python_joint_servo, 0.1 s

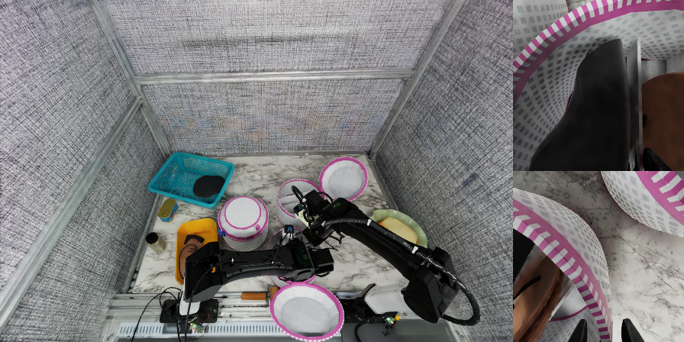R joints 36 82 65 -64 -1 -2, 220 -144 124, 10 9 -99, 60 -80 -1, 23. L joints -78 111 89 -67 -28 -78, 154 -36 107, 46 8 -88, 2 -100 -9, 64. Camera -104 47 903, 64 2 -77, 0 -100 -2
right.servo_j([0.636, 1.439, 1.140, -1.123, -0.023, -0.029])
right.gripper.move(0.023)
left.servo_j([-1.363, 1.930, 1.548, -1.173, -0.496, -1.355])
left.gripper.move(0.064)

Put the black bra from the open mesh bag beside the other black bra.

right.servo_j([0.635, 1.440, 1.141, -1.123, -0.020, -0.029])
right.gripper.move(0.000)
left.servo_j([-1.364, 1.937, 1.562, -1.188, -0.499, -1.365])
left.gripper.move(0.022)
